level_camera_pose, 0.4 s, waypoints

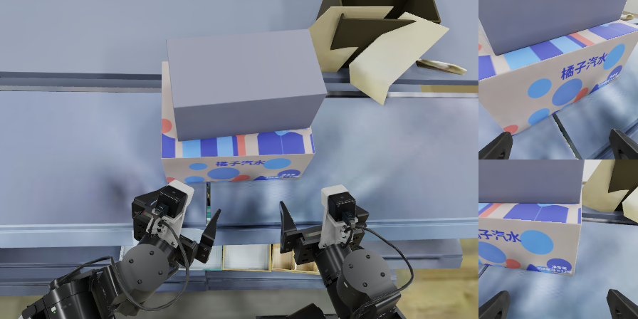R 164 614 202, -22 29 93, 97 2 22, 91. L -34 622 199, 45 32 84, 89 -3 -46, 91. Camera 708, 7 91 41, 100 -7 0
R541654300478529593597502522091 L491656300545532584589497454091

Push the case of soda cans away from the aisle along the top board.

R540657299476534591597500525092 L490658298545535582587501451092
